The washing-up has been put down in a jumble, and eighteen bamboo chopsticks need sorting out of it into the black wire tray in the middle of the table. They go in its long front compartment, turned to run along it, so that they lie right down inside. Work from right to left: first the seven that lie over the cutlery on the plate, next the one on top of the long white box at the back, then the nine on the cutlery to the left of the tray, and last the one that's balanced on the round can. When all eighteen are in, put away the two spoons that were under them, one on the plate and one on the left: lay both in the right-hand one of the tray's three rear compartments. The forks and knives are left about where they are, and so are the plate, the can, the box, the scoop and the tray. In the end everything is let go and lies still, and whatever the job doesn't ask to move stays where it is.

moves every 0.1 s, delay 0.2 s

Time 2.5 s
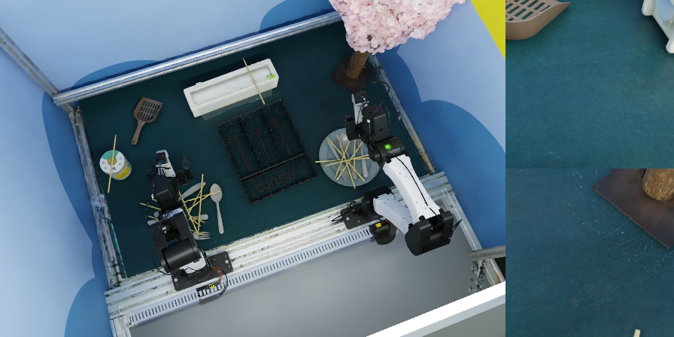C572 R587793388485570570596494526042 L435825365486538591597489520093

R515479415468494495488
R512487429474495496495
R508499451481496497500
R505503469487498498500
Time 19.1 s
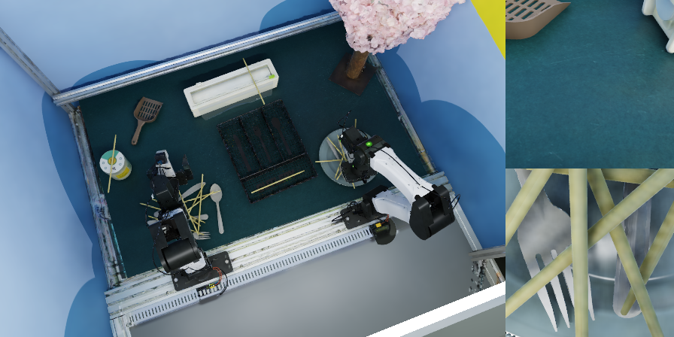C572 R590826348501600493597500524015 L435825365486538591597489520093

R499498499
hold
hold
hold
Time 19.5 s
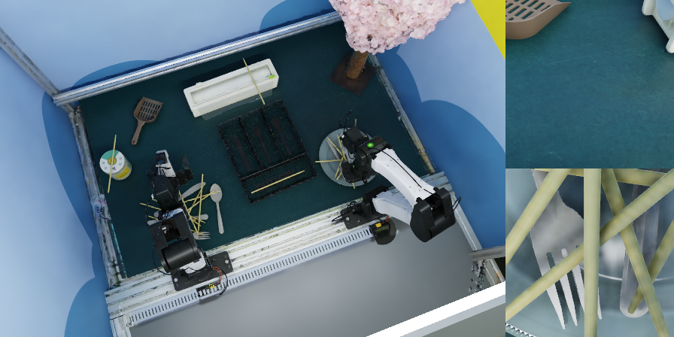C572 R590825347499600494597502525015 L435825365486538591597489520093

hold
hold
hold
hold
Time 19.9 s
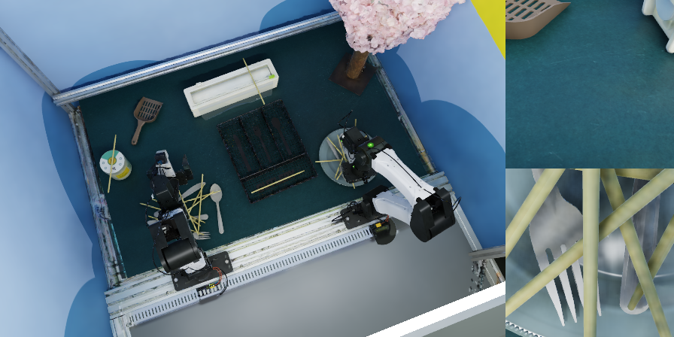C572 R590825347499600494597503525015 L435825365486538591597489520093

R499503502500500499500
R499507502499501499500
R499510502
R499513502
R499514501
R500513500
R499509501
R499507501
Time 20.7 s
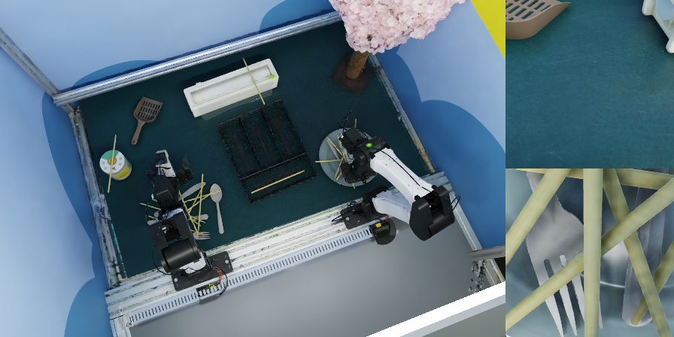C572 R590828347499600493597502525015 L435825365486538591597489520093

R499506501500501500485
R500505500499501500485
R500505499
R501505498
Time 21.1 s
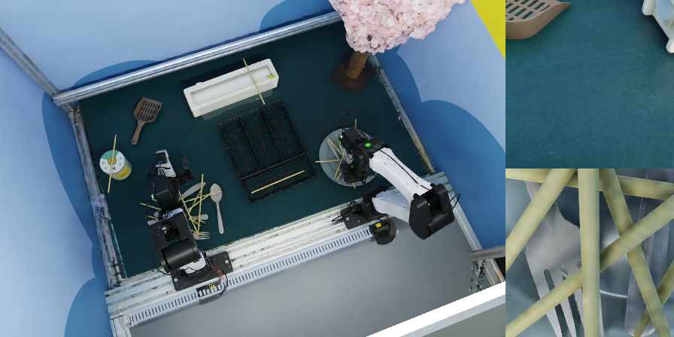C572 R589828348499600493597502525004 L435825365486538591597489520093

R501504498
R501492497
R502481496
R502455496
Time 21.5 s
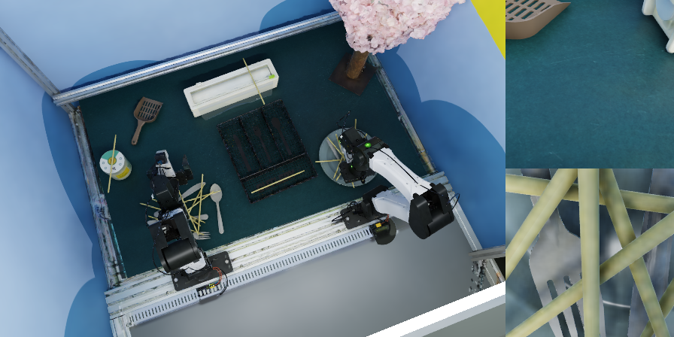C572 R589829349498600495597503525004 L435825365486538591597489520093

R501432498
R500432500
R504445494
R508471488496500497497
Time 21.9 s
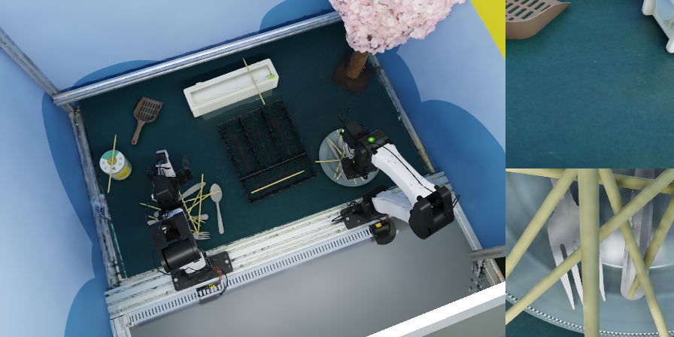C572 R588817350498600495597503524004 L435825365486538591597489520093

R507484489496500497497
R504491494
R502492498
R500492501
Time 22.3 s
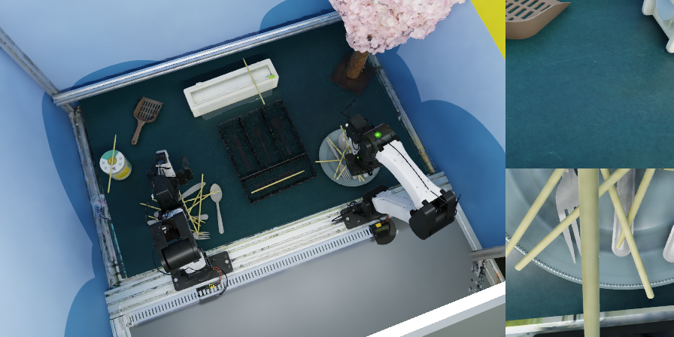C572 R589808348499600492597503524004 L435825365486538591597489520093

R499492502
R499493502
R500496501
hold
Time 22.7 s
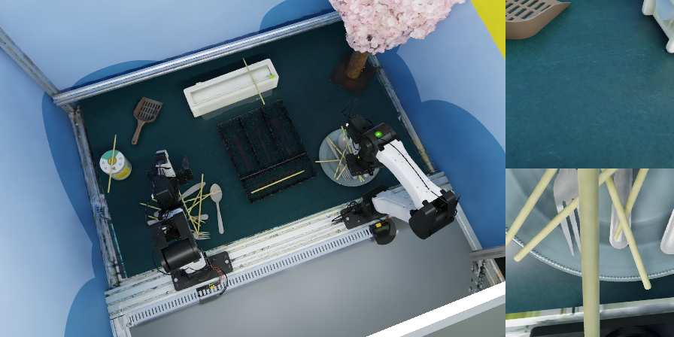C572 R589807348500600491597502524004 L435825365486538591597489520093

hold
hold
hold
hold
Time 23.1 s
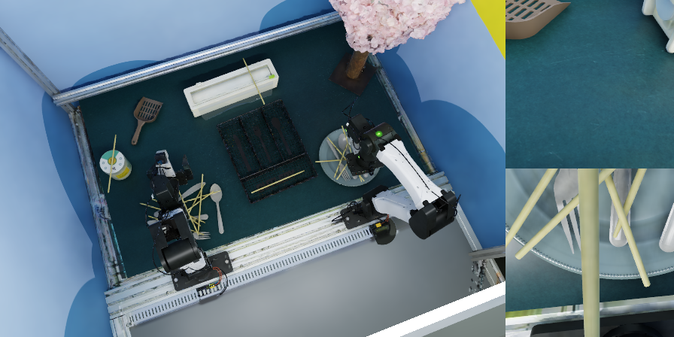C572 R589806348500600491597502524004 L435825365486538591597489520093

R490501503501493501497
R480502505501486501497
R462504509501468502497
R449506513502455504497
R444508516502445504497
R445508517503441506497
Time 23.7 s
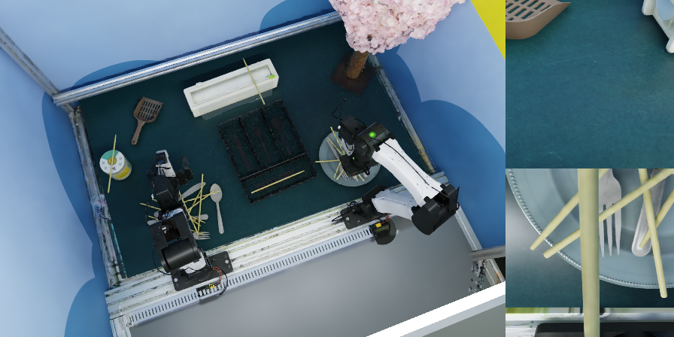C572 R583806348501600492591503542004 L435825365486538591597489520093

R446505516504438507497
R447505515504436507497
R446506515504434505497
R446508515503433504497
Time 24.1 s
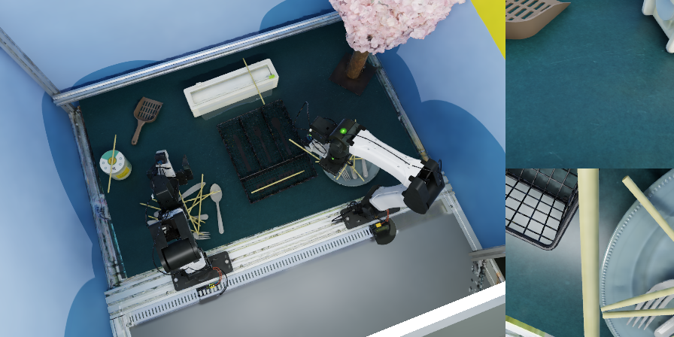C572 R567808350503600492553505584004 L435825365486538591597489520093

R443513515503434504497
R442519514503436503497
R454535510503453503497
R466547507503470502497
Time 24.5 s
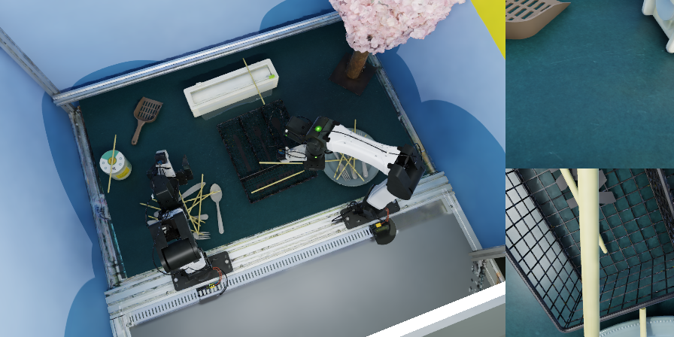C572 R551811353504600495493505600004 L435825365486538591597489520093

R483554504502484502497
R492558502501491501497
R496549501501494501497
R495538501502496502497
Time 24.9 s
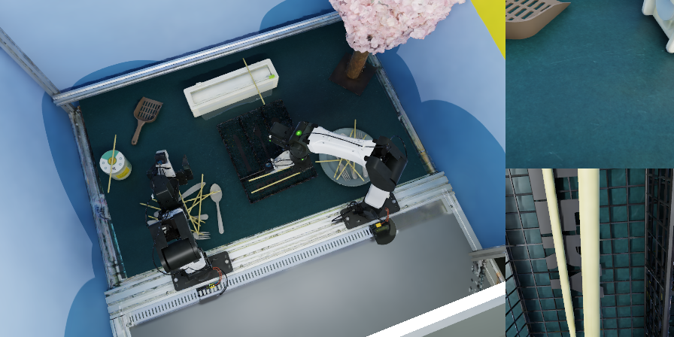C572 R542823355504600497465504594004 L435825365486538591597489520093

R494523502502496503497
R496514501501497502497
R499510499500497500497
R502510497500497499497
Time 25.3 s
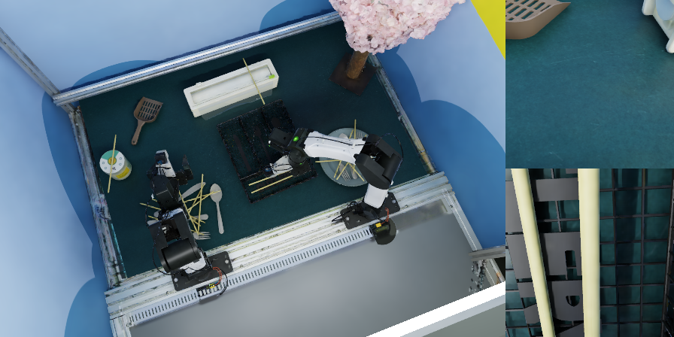C572 R542833356502600498463502593004 L435825365486538591597489520093

R503510497499497498497
R504510496499497498497
R504509496499498498497
R503506497
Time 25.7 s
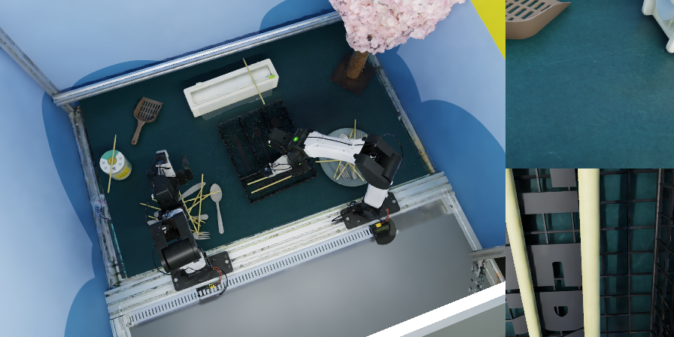C572 R541833356501600499463501593004 L435825365486538591597489520093

R500502498
hold
hold
hold
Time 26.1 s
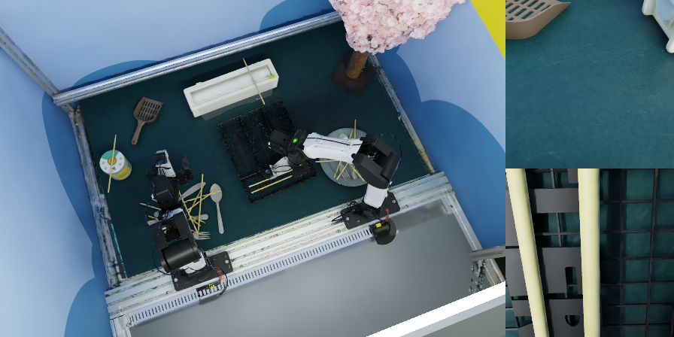C572 R542835355502600499461502592004 L435825365486538591597489520093

hold
R501500500500500500514
R501500500500500500512
R501500500500500500509
hold
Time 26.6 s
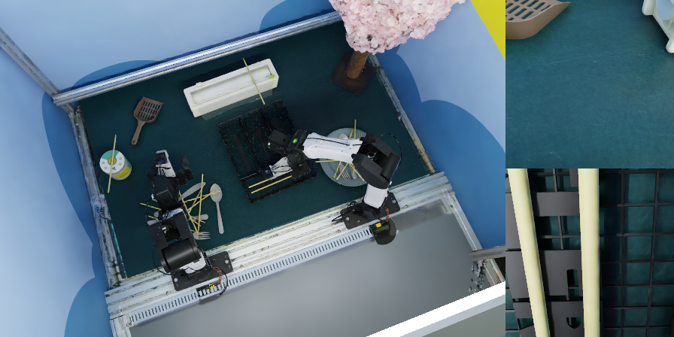C572 R541835355502600499461502592011 L435825365486538591597489520093

hold
hold
R500490501
R500481501
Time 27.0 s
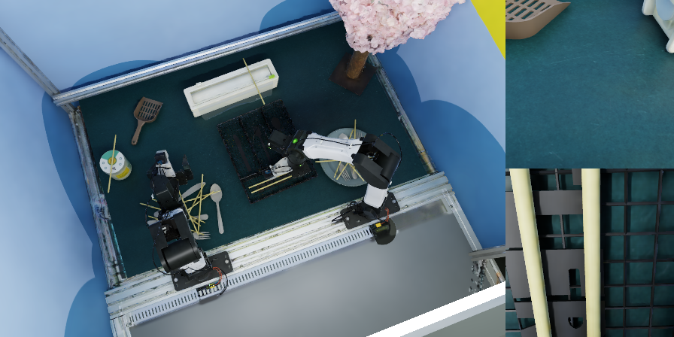C572 R542835355502600498461502592015 L435825365486538591597489520093

R502458501500511500500
R502435503500522501500
R514427509501539502500
R531433511500552501500
R551455513498561498500
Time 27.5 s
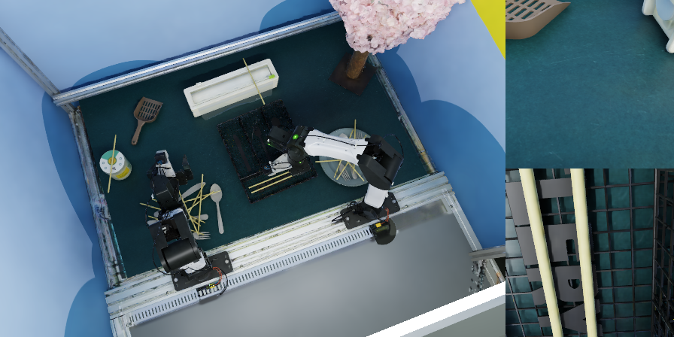C572 R541825356502600498469502595015 L435825365486538591597489520093

R557471514496565498500
R555481514497566499500
R554487513498566499500
R551490512498566500500
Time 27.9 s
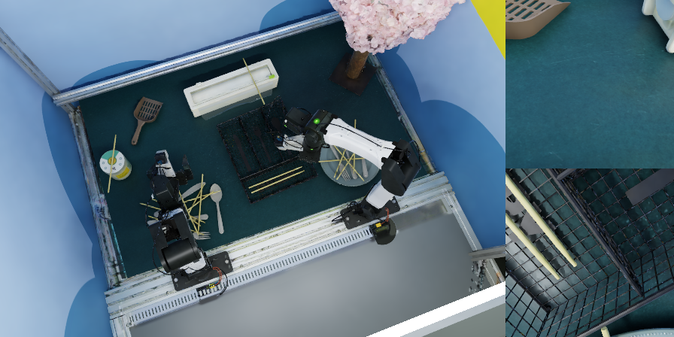C572 R552812362500600498525502597015 L435825365486538591597489520093

R548490513499566500500
R548490514499566501500
R547489514500566501500
R549489514500566501500
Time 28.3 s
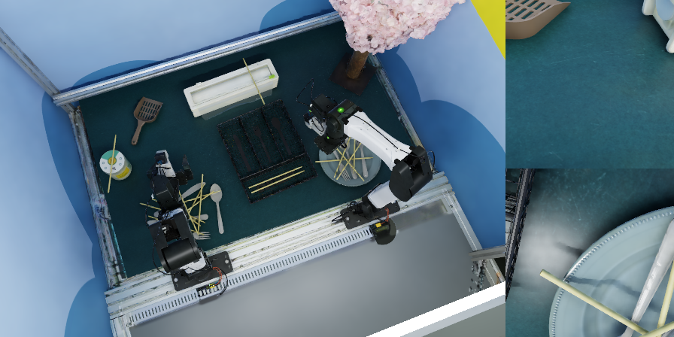C572 R566810368500600497574502567015 L435825365486538591597489520093

R550489514500565501500
R554489516500564501500
R557487519500563501500
R546486517501550501500
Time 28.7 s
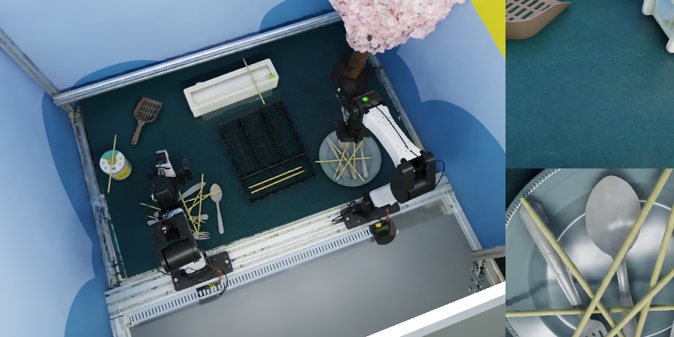C572 R585808377499600497600501499015 L435825365486538591597489520093

R535486516502538501500
R517491509501522501500
R507493505501512501500
R502494503501507501500
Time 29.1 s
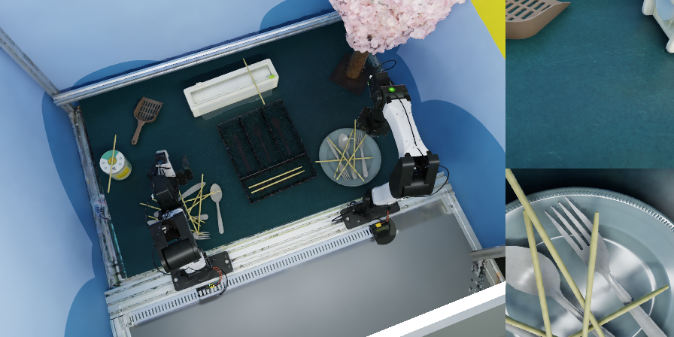C572 R601806382498600498587501451015 L435825365486538591597489520093

R501493503502505501500
R502493503502504501500
R502493503502504501500
R501494503501503501500
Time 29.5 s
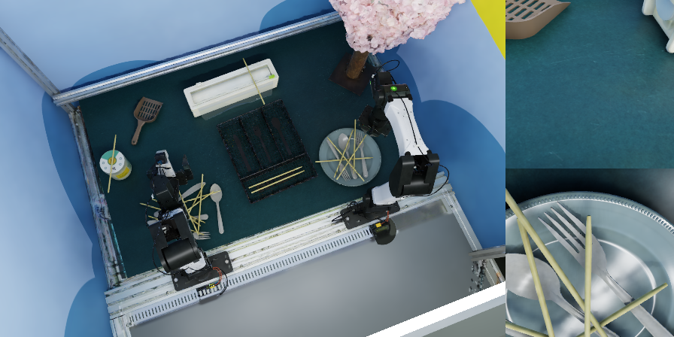C572 R602806383497600498585501447015 L435825365486538591597489520093

R500496502
R500498501
hold
hold
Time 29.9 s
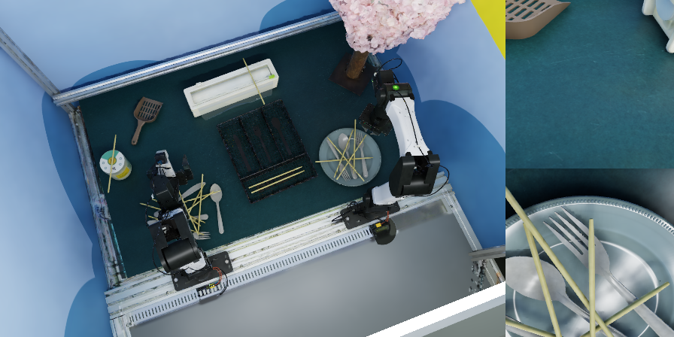C572 R602804384496600499583503444015 L435825365486538591597489520093

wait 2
R500510501
R500520501
R501544501
R501564500
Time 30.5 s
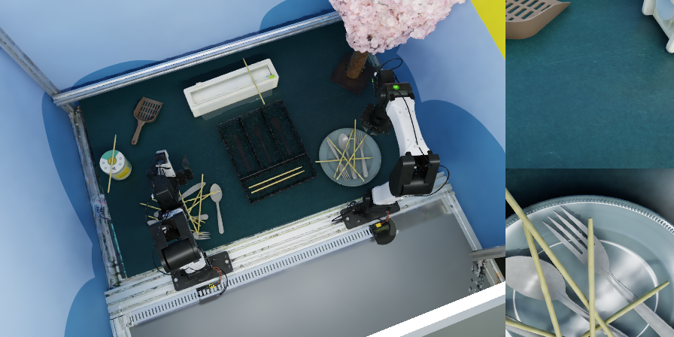C572 R602804384496600499583503444015 L435825365486538591597489520093

R501560503
R500547509504499500500
R499525514507499500500
R499513511506499500500
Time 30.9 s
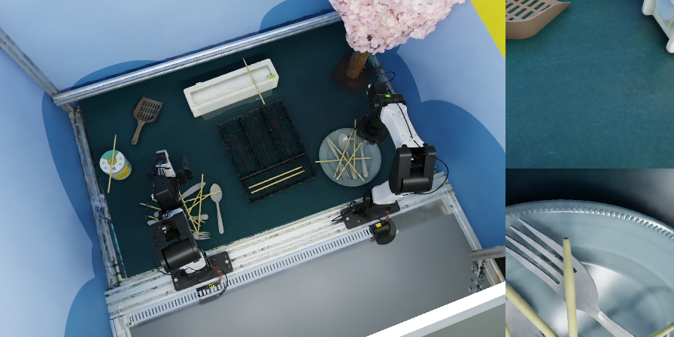C572 R603821381496600493582499443015 L435825365486538591597489520093

R500507506504499500500
R500506501
R500506498
R500506497
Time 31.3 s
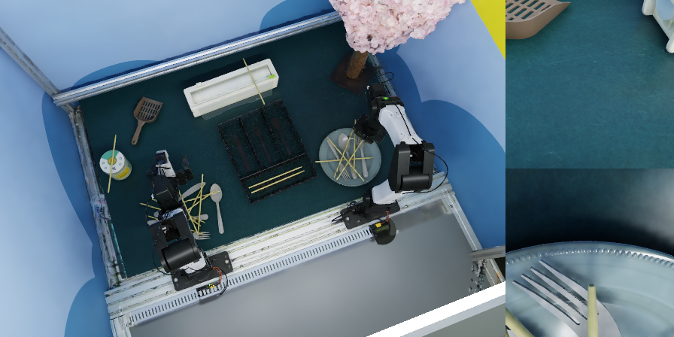C572 R603824384496600499582503444015 L435825365486538591597489520093

R500504497
R500502499
hold
hold
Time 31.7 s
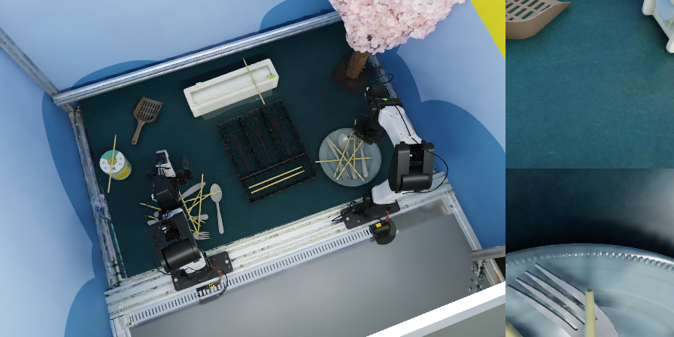C572 R603826384496600499582503444015 L435825365486538591597489520093

hold
hold
R500505500
R500510500
R500513500
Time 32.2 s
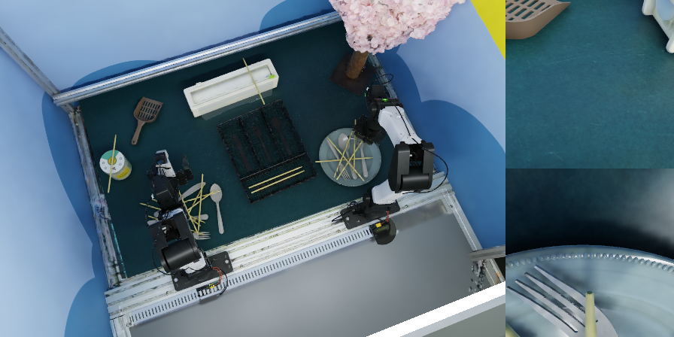C572 R603826384496600499582503444015 L435825365486538591597489520093

R500514501
R500513503
R500511503
R500507503
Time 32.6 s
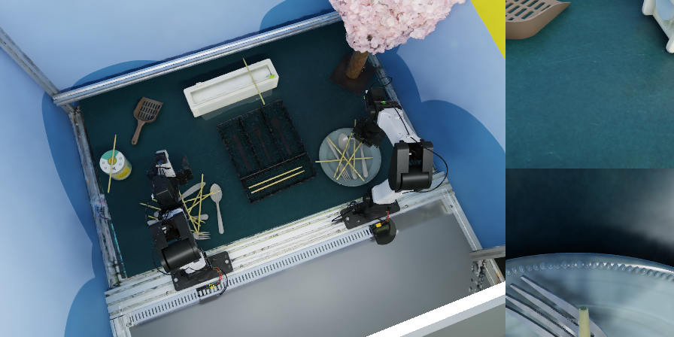C572 R603829383496600499583503444015 L435825365486538591597489520093

R500504502
R501503502500500500485
R501502501499500500485
hold
